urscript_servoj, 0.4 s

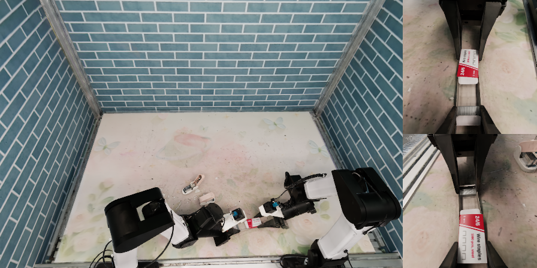R joints 4 97 28 -30 -58 -101, 159 -152 13, -15 84 -53, 99 17 -1, 31. L joints -64 103 26 41 10 6, 139 -60 16, 18 -80 -57, -97 -23 1, 27. Camera -142 87 880, 64 -3 -77, -3 -100 2
servoj([0.0672, 1.7003, 0.4906, -0.5282, -1.0046, -1.7645]) # right
rq_move(170) # right
servoj([-1.1225, 1.8010, 0.4593, 0.7204, 0.1772, 0.1107]) # left
rq_move(180) # left

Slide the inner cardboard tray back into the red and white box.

rq_move(176) # right
servoj([-1.1187, 1.7929, 0.4826, 0.6775, 0.1919, 0.1173]) # left
rq_move(187) # left
